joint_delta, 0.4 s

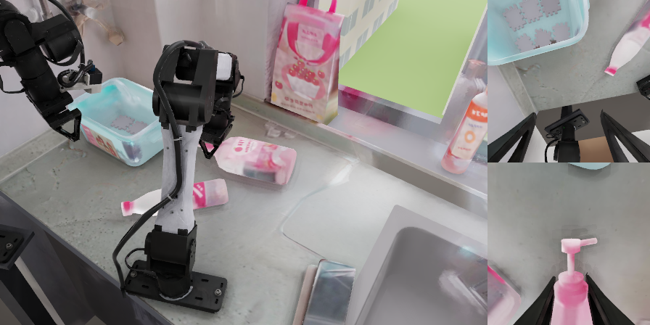R joints 2 122 91 -63 -9 -82, 381 -193 6, -8 16 -98, 99 -10 -10, 40. L joints -36 83 82 -83 1 0, 209 75 177, 9 -7 -99, -59 -81 1, 90. Camera -395 -467 762, 69 17 -70, 23 -97 0

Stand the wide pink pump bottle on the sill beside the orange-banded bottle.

R456453515480413474460 L500500500500500500501
